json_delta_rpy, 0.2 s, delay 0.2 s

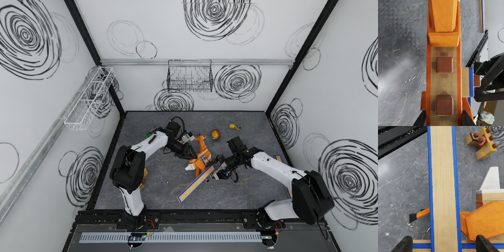R 200 -56 127, -13 79 -60, 69 51 51, 63. L 274 34 136, -22 -78 -58, -29 -52 80, 32. Camera -126 65 886, 64 -1 -77, 0 -100 1

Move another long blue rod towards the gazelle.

{"right": {"position": {"x": 32.1, "y": -30.3, "z": -2.4}, "rotation": {"roll": -5.6, "pitch": 4.4, "yaw": -12.1}, "grip": 0.70}, "left": {"position": {"x": 0.1, "y": 0.2, "z": -0.7}, "rotation": {"roll": -0.1, "pitch": 0.1, "yaw": 0.0}, "grip": 0.20}}
